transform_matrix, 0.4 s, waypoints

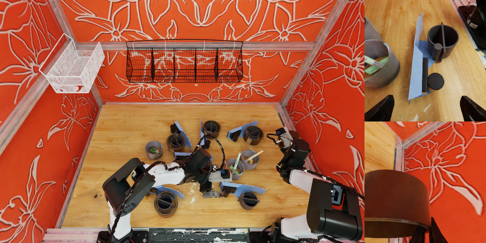R 378 -467 150, 77 -59 -25, -10 -50 86, 6. L 199 -98 65, -11 -78 -62, -99 14 0, 87. Camera -126 68 894, 64 0 -77, 0 -100 0
right matrix: 0.634 -0.103 0.766 0.378 0.635 -0.495 -0.592 -0.467 0.441 0.862 -0.248 0.150; gripper: 0.006
left matrix: -0.085 -0.990 -0.112 0.199 -0.610 0.141 -0.779 -0.098 0.788 0.002 -0.616 0.065; gripper: 0.087

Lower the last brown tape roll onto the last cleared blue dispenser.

right matrix: 0.745 0.228 0.627 0.292 0.505 -0.806 -0.307 -0.401 0.436 0.546 -0.716 0.189; gripper: 0.000
left matrix: -0.085 -0.990 -0.112 0.199 -0.610 0.141 -0.780 -0.098 0.788 0.002 -0.616 0.065; gripper: 0.089
